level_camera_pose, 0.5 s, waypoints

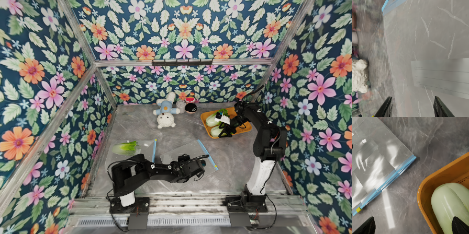R 272 755 504, -60 80 -4, 27 24 93, 83. L 46 833 357, 9 66 74, 14 73 -67, 48. Camera 890, -1 77 64, 100 1 0
R568689376440580496527524593083 L512708339509566574514573433048

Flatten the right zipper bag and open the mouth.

R553691366434575501553546571084 L500707339535578552522546414048
